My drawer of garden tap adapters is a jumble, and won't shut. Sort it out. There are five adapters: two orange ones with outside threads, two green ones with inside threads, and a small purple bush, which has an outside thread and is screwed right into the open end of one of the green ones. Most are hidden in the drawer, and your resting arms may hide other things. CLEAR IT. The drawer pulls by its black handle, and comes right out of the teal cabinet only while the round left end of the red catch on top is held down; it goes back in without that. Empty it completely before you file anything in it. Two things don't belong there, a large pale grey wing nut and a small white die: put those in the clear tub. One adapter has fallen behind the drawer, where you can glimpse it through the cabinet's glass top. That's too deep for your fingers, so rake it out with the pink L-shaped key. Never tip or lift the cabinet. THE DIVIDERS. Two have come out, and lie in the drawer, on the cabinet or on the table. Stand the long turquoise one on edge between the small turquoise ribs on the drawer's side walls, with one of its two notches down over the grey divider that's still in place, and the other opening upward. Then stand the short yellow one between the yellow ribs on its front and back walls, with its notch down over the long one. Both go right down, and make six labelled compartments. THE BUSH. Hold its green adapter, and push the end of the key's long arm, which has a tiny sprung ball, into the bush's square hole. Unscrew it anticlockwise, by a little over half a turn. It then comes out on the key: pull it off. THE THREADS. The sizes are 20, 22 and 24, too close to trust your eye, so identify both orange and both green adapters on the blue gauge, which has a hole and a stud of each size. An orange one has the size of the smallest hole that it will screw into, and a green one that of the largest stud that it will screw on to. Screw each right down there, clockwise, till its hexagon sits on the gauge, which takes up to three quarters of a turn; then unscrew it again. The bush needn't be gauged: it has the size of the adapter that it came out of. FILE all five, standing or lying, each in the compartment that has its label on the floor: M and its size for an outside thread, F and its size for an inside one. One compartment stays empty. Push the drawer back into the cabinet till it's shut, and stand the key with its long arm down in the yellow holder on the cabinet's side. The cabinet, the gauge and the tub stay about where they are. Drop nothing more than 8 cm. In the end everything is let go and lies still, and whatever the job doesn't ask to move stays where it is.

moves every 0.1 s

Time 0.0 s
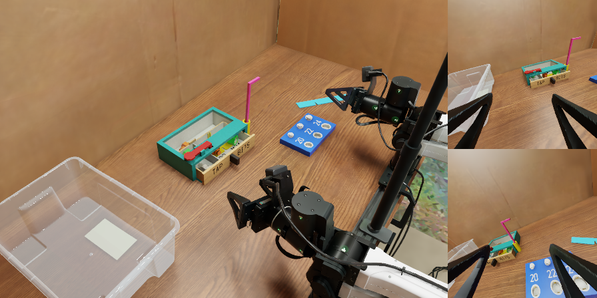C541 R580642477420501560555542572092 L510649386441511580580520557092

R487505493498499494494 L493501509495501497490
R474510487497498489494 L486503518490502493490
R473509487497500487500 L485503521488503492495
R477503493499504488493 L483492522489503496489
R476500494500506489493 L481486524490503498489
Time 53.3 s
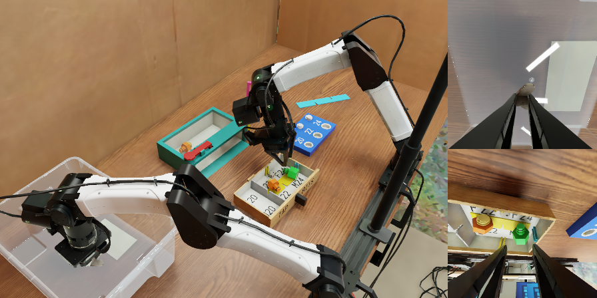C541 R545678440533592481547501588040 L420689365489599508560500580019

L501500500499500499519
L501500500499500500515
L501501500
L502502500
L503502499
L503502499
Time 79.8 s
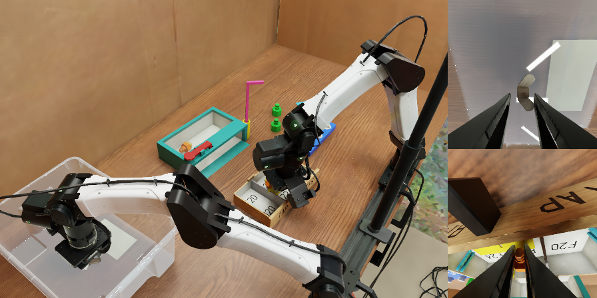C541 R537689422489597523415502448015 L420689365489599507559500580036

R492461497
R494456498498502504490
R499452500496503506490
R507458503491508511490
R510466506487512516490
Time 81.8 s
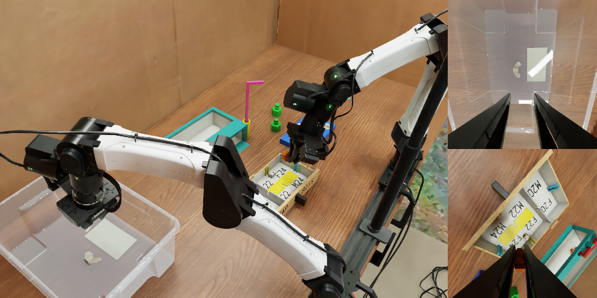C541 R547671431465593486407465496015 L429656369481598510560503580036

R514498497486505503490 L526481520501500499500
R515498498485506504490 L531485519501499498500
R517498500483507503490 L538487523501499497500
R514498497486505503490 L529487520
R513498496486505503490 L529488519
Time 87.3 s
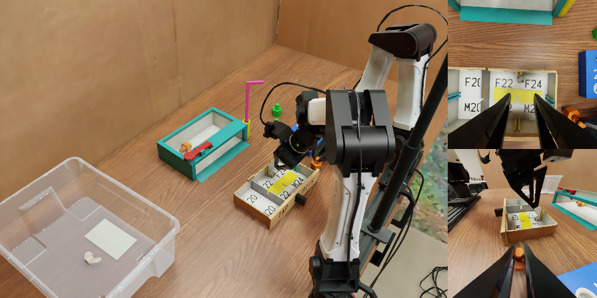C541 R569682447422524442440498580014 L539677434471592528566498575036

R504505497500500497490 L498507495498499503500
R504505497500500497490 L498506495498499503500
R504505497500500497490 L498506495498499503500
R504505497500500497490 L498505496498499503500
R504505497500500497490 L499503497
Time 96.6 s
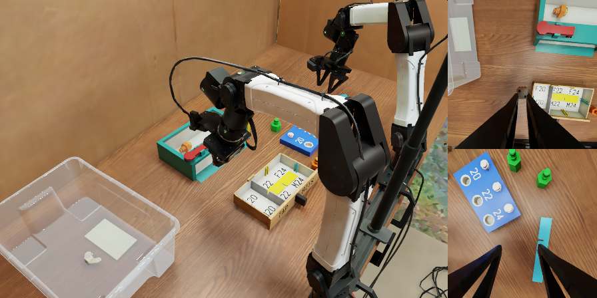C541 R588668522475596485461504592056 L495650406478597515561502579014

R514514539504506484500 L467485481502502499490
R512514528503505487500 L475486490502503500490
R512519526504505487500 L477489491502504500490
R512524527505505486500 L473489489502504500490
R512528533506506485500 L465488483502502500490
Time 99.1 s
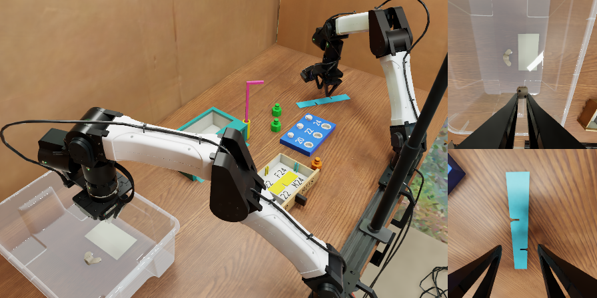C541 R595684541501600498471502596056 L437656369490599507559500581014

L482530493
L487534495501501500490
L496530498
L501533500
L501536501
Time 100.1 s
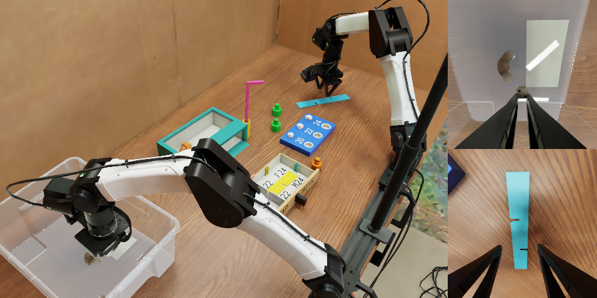C541 R595684541501600498471502596056 L432682367490599507560500580014

L502512501
L501509501
L501509501
L501510501
L501511501
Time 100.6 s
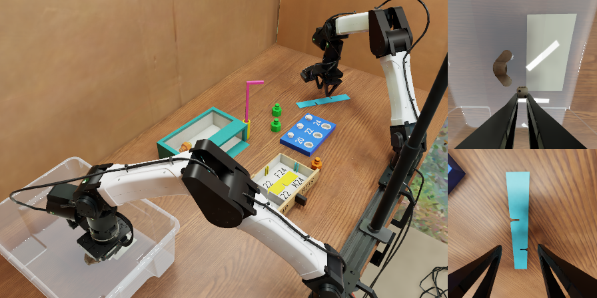C541 R595684541501600498471502596056 L432686367490599507560500580015

L502511501
L501509501
L502506501
L501503501
hold
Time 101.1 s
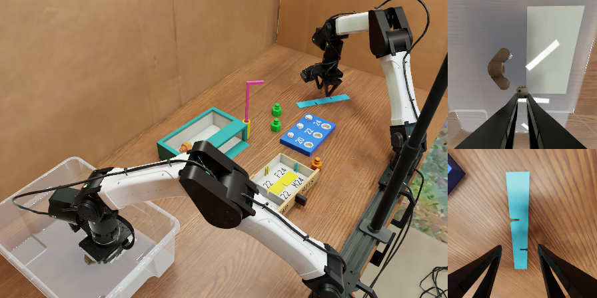C541 R595684541501600498471502596056 L432688367490599507560500580015

hold
hold
L500501501501500499523
L500501501501500500523
L500500501500500500517
L500498501
L500498501
L500498501
L500498501
L500498501
L500498501
L500498501
L499498501
L499498500
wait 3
L499498500
L499498500
L499498500
L499498500
L499498500
L499498500
L499498500
L498498500
L499498500
L498498500
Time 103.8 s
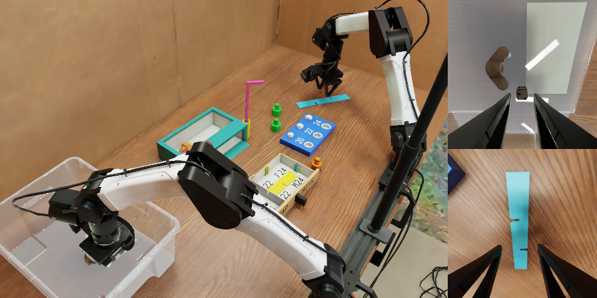C541 R595684540501600498471502596056 L433689367491599507560499580036

L498499500
L498499499
L499499499
hold
R503505499
R506509498500499499500
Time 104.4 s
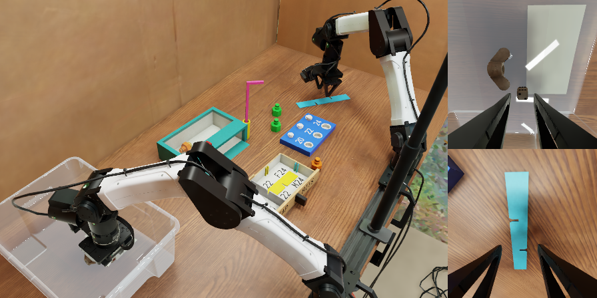C541 R595685541501600499471501596056 L432689367491599507560500580036

R506513497
R506513497
R506512499
R506510499
R506509499
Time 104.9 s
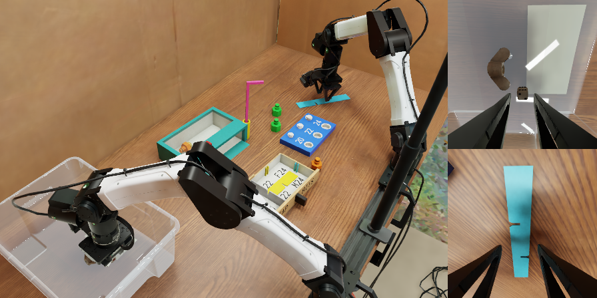C541 R596689540501600498471502596056 L432689367491599507560500580036

R506509499
R506510499
R506511499
R506508499
R505505499
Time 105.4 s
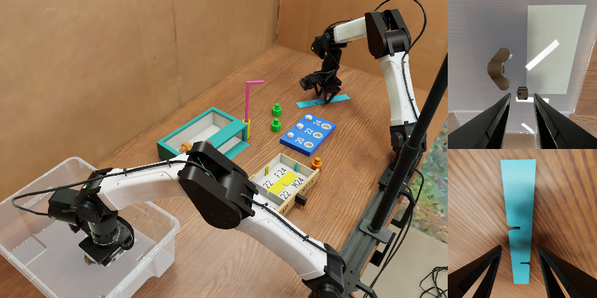C541 R596692540501600498471502596056 L432689367491599507560500580036

R505502500
R505501500
R505502500
R505502500
R504501500
R503500500
R503500500
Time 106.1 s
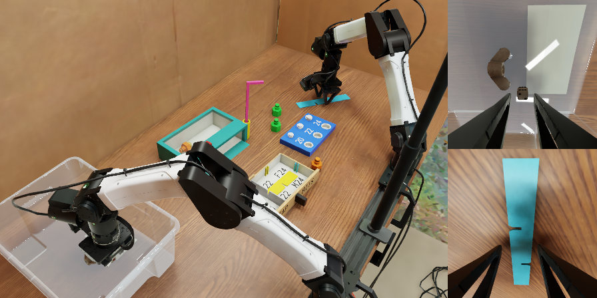C541 R596692539501600498470502595056 L432689367491599507560500580036

R503500500
R502500501
R502499502
R502499501
R501499501
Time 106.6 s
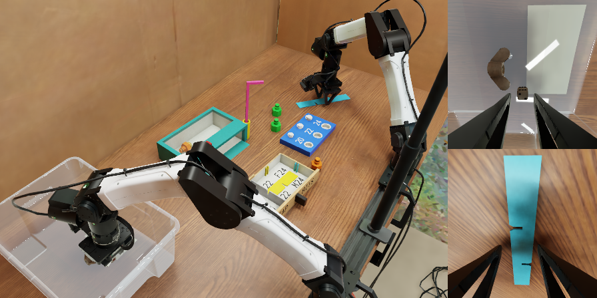C541 R596693539502600498469503595056 L432689367491599507560500580036

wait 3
R501502501
R501505501
R501507500
R501510498
R501508498
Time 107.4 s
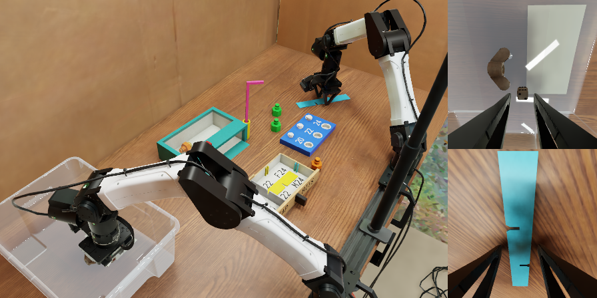C541 R596693540501600499470501595056 L432689367491599507560500580036

R501507497
R501507497
R501507497
R501507497
R501507497
R501507497
R501507497
R501507497498500500471
R501507497498500500471
R501507497498500500485
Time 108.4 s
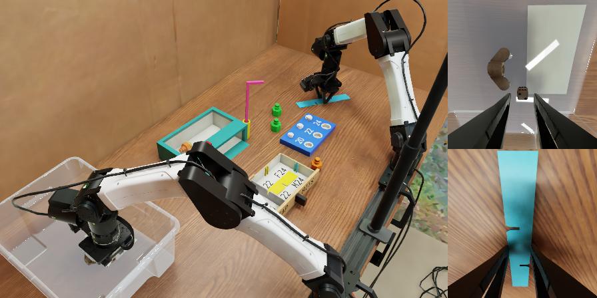C541 R596693540501600500470500595033 L432689367491599507560500580036

R501507497498500500494
R501507496498500500495
R501507496498500500495
R501507496498500500505
R501507496
R501507496
R501507496
R501506496
R501507496
R501507496
R501507496
R497482496498503502500 L498476501
R494457495499506505500 L496451501
R488438486501512510500 L493433502
R479421485507518517500 L493429502501500503500
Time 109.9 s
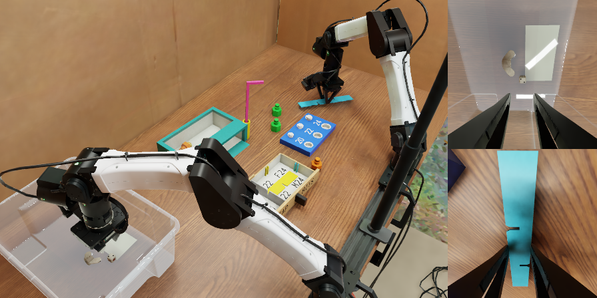C541 R597691536502600493473507596033 L432675367492599507560499580036

R480430490509515515500 L496457501
R479449481505514515500 L497473503502500504500
R477471472500514514500 L507485503502501501500
R475477466498514514500 L511477504503502501500
R469473466500515516500 L521472511505505499500
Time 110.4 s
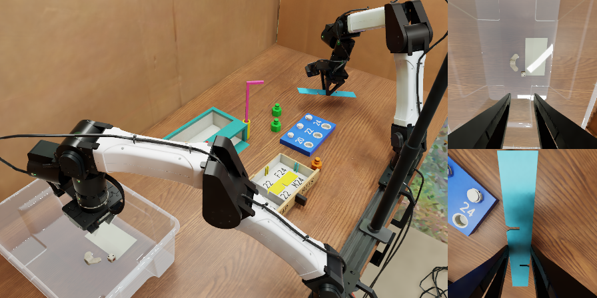C541 R594676528488599498491501600033 L432659367488599508560501580036

R464471464501514517500 L527469518507508498500
R463473460500514517500 L531470525509511496500
R464476460499514517500 L536479532510514496500
R465478459498515517500 L536485535512515497500
R466478460497515517500 L541489535512515496500
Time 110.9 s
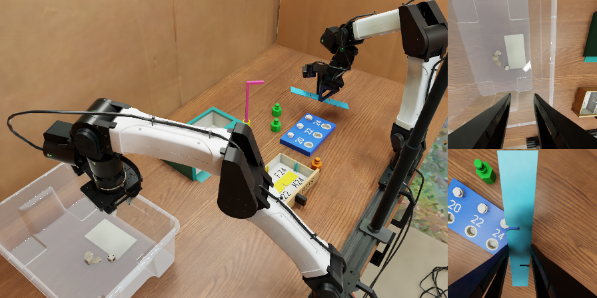C541 R583672512471596503508500600033 L444649374494598517569492572036

R473480470498512514500 L532493527510512497500
R473478471498511514500 L532495527510512497500
R473477468498512514500 L535497528511513496500
R470474462497512515500 L542495532512514495500
R475475470497510513500 L534494527510512497500
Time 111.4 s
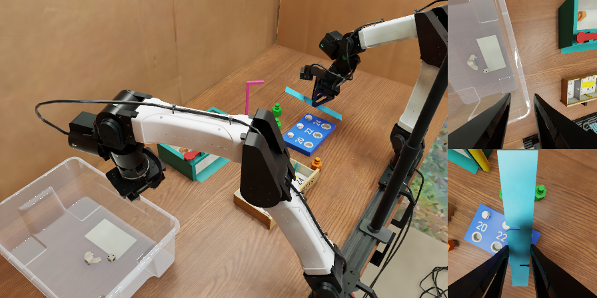C541 R575670501461592506520502598033 L455648382500597526577483562036

R477470473497510513500 L534494527511512497500
R477466472497510512500 L537495528511513497500
R475459468497510514500 L543496531512514496500
R479465475498509512500 L535496526510512497500
R481466474497509512500 L535495525511512496500
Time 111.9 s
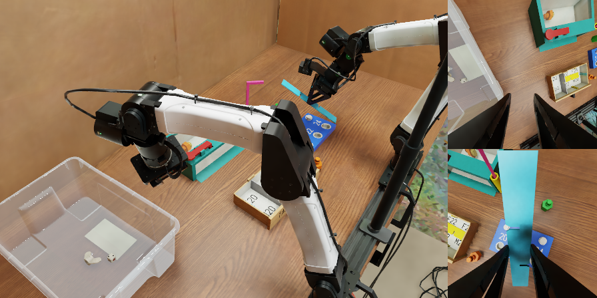C541 R568660491452587510531507595033 L468645392507593536585475547036

R480466471496509511500 L537496526511512496500
R478462467496510512500 L543496530512514495500
R484467475497509511500 L536496526511512496500
R486472476496510510500 L536495525511512496495
R485476473495510510500 L538496525511512495495
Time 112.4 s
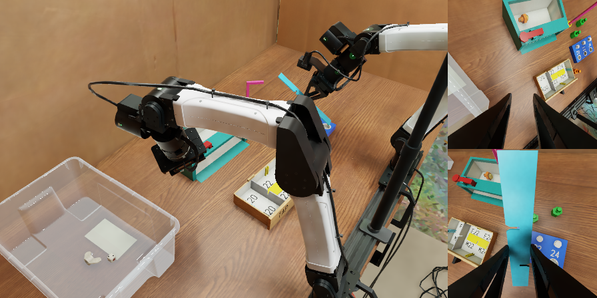C541 R561651481444582510538514592033 L479644401515589544589469532033

R481476468495510512500 L545495529512514495500
R486478476496509510500 L536496524511511496500
R487483475495510510500 L537495523511511495500
R485487473495510511500 L539495524511512495500
R483488467493510512500 L545495527512514494500
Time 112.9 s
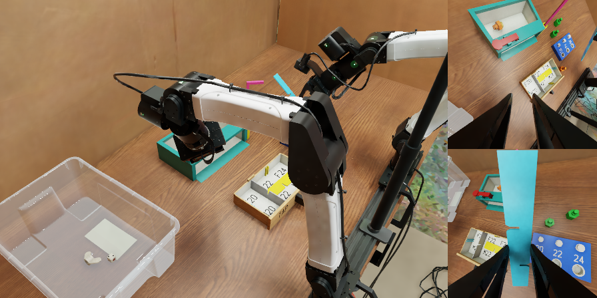C541 R554648470435575511542523588033 L492642410524583550592464516032

R489488476494510510500 L537496522510511495500
R489496477494510510500 L537496521510511495500
R487504475494510512500 L540496522511512494500
R486511469493510512500 L546495525511514493500
R492507477493510508500 L538495519509511494500
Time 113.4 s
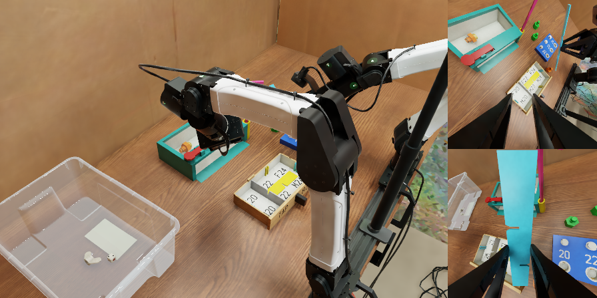C541 R548652459428568511544533584033 L503640418533577554592461500032

R491506479493511509500 L537495519510511494500
R486506477494511511500 L540495521510512494500
R485514471493511511500 L546495524511514493500
R491513480493510507500 L538496517509511493500
R490508480493511508500 L525497507505506494500
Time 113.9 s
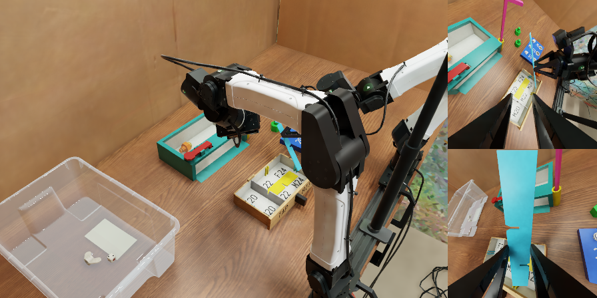C541 R542660448421560513546544577033 L516638428543570557590460481032

R484500475492512511500 L515499501503503495500
R481500468491512512500 L512499500502502495500
R482498468491513512500 L511500500502502495500
R483494470491514513500 L511501500502502496500
R483490473491514513500 L511501500502501496500
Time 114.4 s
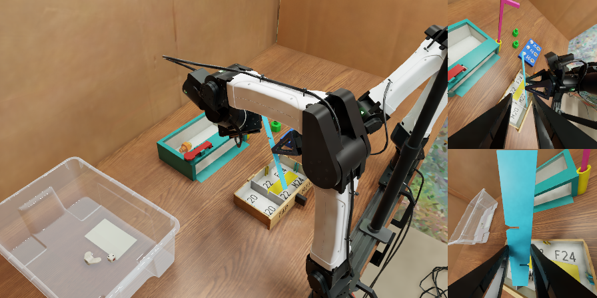C541 R534663433415550515546556569033 L518638428545569557589459480032

R486487481493512511500 L509500500501501497500
R489483491495510509500 L509504504
R490476496496507509500 L509509508
R490475497496505508500 L510512509
R490476495497503508500 L507510505
